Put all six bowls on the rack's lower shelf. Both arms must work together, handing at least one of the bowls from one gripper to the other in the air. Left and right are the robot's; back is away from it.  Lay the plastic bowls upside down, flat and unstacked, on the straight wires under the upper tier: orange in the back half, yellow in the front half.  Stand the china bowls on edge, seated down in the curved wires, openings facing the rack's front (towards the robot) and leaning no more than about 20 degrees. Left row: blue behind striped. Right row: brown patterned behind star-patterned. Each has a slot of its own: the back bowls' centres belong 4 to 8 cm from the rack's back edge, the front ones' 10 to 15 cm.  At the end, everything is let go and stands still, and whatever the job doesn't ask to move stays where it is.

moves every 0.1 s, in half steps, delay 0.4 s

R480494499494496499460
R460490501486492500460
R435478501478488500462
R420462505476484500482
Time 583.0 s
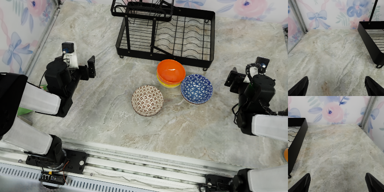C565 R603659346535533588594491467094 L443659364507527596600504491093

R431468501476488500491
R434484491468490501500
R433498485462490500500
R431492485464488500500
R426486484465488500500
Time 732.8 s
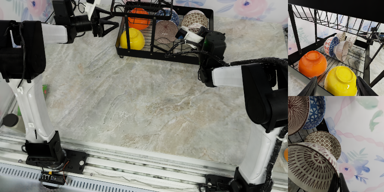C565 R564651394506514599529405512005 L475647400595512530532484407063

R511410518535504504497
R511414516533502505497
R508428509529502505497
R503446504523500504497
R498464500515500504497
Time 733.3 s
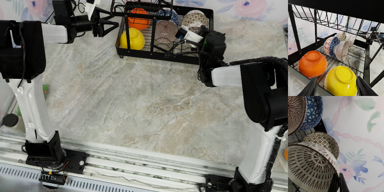C565 R565648395506511599528405509005 L475647400595512530532484407063

R498474498511500502497
R498484498506500501497
R498490500
R498496500
hold
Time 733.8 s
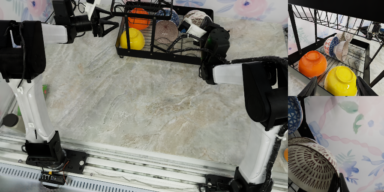C565 R566640397507500600530405498004 L475647400595512530532484407063

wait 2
R499520506499494504497
R498538511499490508497
R494552513500488510497
R494562513498486511497
R493554509495488509497
R493538505497490509497
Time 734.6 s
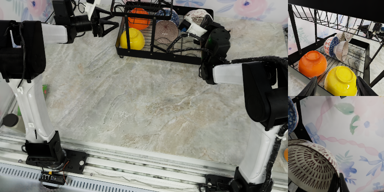C565 R566640397506498600531405496004 L475647400595512530532484407063

R492524501501494508497
R492520501501494506497
R493520495499496506497
R492520489495496505497
R493520483493496505497
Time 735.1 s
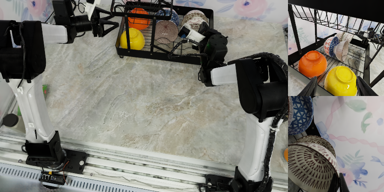C565 R566650399502501600534406500004 L475647400595512530532484407063

R494524477491496506497
R494522477490498504497
R497518480492498503497
R498542486476498504497
R498560486463498506497
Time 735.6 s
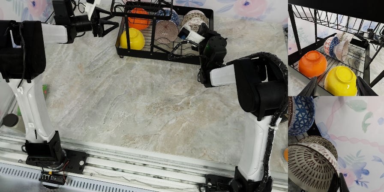C565 R566652398502501600536407500004 L475647400595512530532484407063

R498568486459498507497
R500564490452498506497
R501558494450498504497
R501558496446498505497
R499558492446498505497
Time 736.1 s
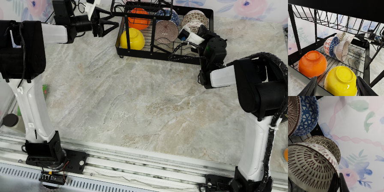C565 R565653398500505600538408505004 L475647400595512530532484407063

R500536498458498503497
R501512504470498501497
R502514498476498500497
R501516492480498501497
R502518488484498501497
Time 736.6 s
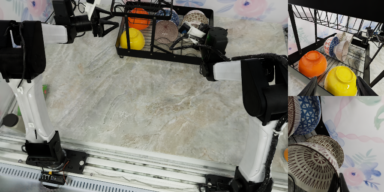C565 R565653400501519598541410518004 L475647400595512530532484407063

R502518488486498502497
R502518488486498502497
R502518488486498502497
R500518488486498500497
R500514490488498500497
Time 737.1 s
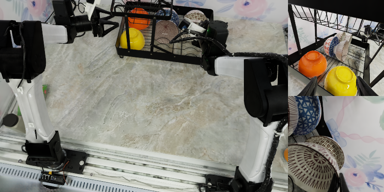C565 R565653402500524597540411521005 L475647400595512530532484407063

R501512492492500499497
R501510494
R501508496
R502508498
R502506498
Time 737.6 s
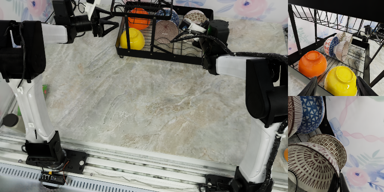C565 R565654401499529596541413526005 L475647400595512530532484407063

R502506498
R502506498
R502506498
R500506498
R500506498
R500506498
R502506498
R500504498
R502504500
R500504500
R502504500
hold
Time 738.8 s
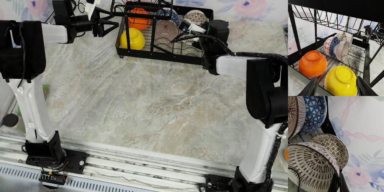C565 R565654400499529596541413527005 L475647400595512530532484407063

R500500502500500500519
R498498502502498500519
R504490485502498500532
R509482468502498500518
R513454445502498500509
R518418436508498501500
R513390435510496500500
R509386434506496501500
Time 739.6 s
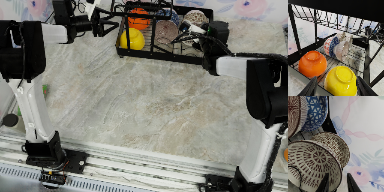C565 R566657397499532595541413529039 L475647400595512530532484407063

R503432457
R498480478494496499500
R495522495489496498500
R496540499488496498500
R494532501489496498500
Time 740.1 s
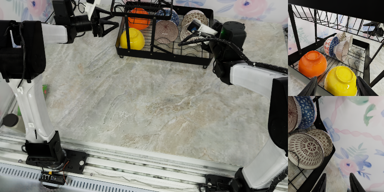C565 R570635384500524597542412522039 L475647400595512530532484407063

R494528503491496497500
R494524503494496499500
R495520505496496499500
R495514505
R496506503
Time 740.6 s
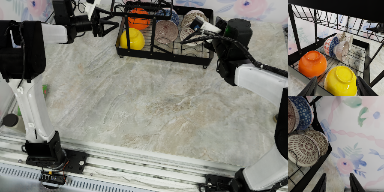C565 R570635383500526596541412524039 L475647400595512530532484407063

R498496502
R500492502
R500492502
R500492502
R500492502
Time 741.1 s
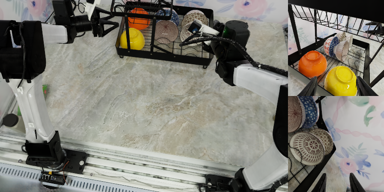C565 R569639383499529596540413527039 L475647400595512530532484407063

R500492502
R500492502
R500494502
R500494502
R500494502
R500494502
R500494502
R500494502
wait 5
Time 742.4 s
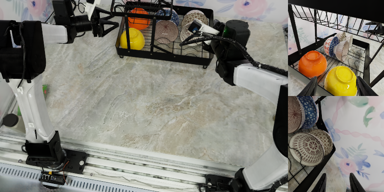C565 R569638384499529596540412527039 L475647400595512530532484407063

hold
hold
hold
hold
hold
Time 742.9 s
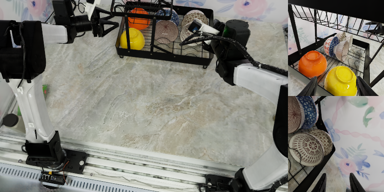C565 R569638384499529596540412527039 L475647400595512530532484407063

hold
hold
hold
hold
hold
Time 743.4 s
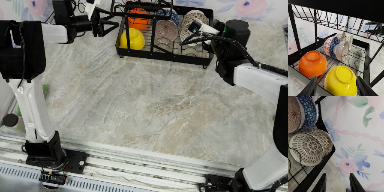C565 R569638384499529596540412527039 L475647400595512530532484407063

done
